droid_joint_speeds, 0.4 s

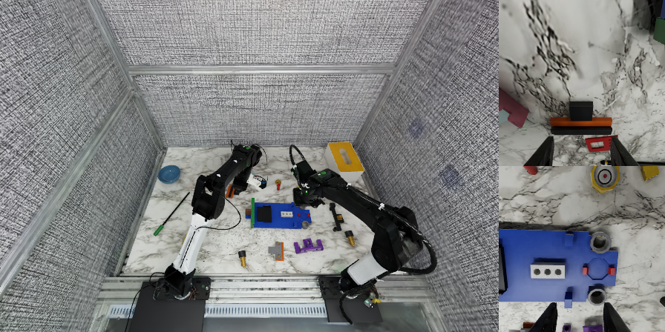R joints 29 91 71 -57 6 27, 299 -164 129, 25 0 -97, 0 -100 0, 39. L joints -29 143 132 -83 -11 72, 424 105 60, 3 20 -98, -98 20 1, 45. Camera -138 52 897, 64 0 -77, 0 -100 -1

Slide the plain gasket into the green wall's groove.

[0.00, 0.00, 0.00, 0.00, 0.00, 0.00, 0.58, 0.01, -0.03, -0.11, 0.14, 0.00, 0.01, 0.51]
